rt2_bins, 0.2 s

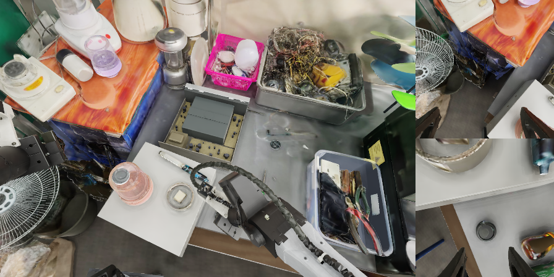R 207 -29 83, 19 33 -93, 88 -48 1, 50. L 257 388 293, 59 30 -75, 46 -89 0, 92. Camera 84 9 699, 50 4 -86, 9 -100 1

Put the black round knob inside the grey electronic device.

0 128 128 123 128 128 128 117 128 128 128 128 128 128 0
